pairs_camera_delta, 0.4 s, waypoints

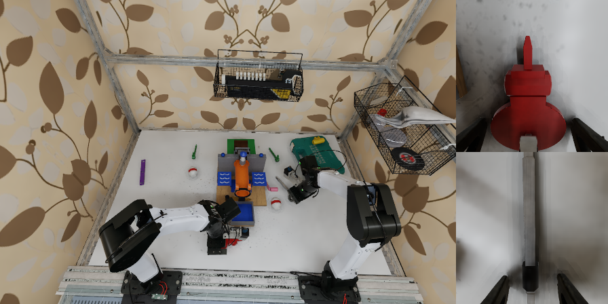R 298 196 967, -13 47 87, 86 -38 33, 51. L -26 340 842, 16 63 76, -3 77 -64, 93. Camera 879, 1 -64 -77

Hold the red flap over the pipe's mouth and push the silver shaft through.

R: position x=-2 y=+0 z=+0 rotation rx=-0.2 ry=-0.4 rz=-1.0 grip=-40 | L: position x=+0 y=+1 z=+0 rotation rx=-0.1 ry=+0.1 rz=+0.0 grip=-39
